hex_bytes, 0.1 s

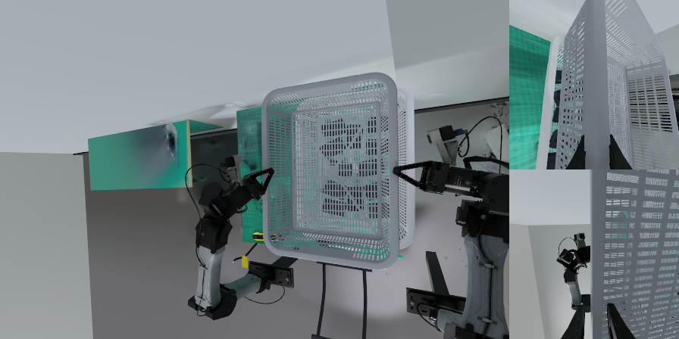R -17 717 -21, -99 0 17, 0 100 -1, 23. L -358 721 -30, 55 56 62, 70 -71 2, 18. Camera 1038, -49 87 -3, 87 49 0

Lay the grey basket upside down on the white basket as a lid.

8037FD7FA7FE7FF7E4D3C8028117EB7F680D7FFFFF
